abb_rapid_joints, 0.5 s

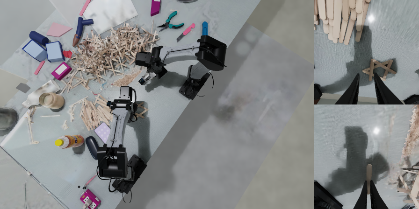R joints 25 81 44 -52 0 -52, 192 -219 41, 0 0 -100, 97 -23 0, 8. L joints -56 106 70 -57 1 -68, 175 48 47, -3 3 -100, 21 -98 -3, 34. Camera 4 45 1093, 8 -12 -99, -81 -58 0
T_ROB_R: MoveAbsJ [25.2,81.3,43.6,-52.0,0.2,-52.0], vmax, fine, tool0;
T_ROB_R: g_MoveTo 8.5;
T_ROB_L: MoveAbsJ [-56.1,105.6,70.0,-56.9,0.7,-68.4], vmax, fine, tool0;
T_ROB_L: g_MoveTo 33.9;

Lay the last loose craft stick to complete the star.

T_ROB_R: MoveAbsJ [44.7,85.5,52.8,-57.5,0.1,-47.9], vmax, fine, tool0;
T_ROB_R: g_MoveTo 3.9;
T_ROB_L: MoveAbsJ [-43.6,102.9,76.9,-65.5,0.5,-53.5], vmax, fine, tool0;
T_ROB_L: g_MoveTo 33.5;
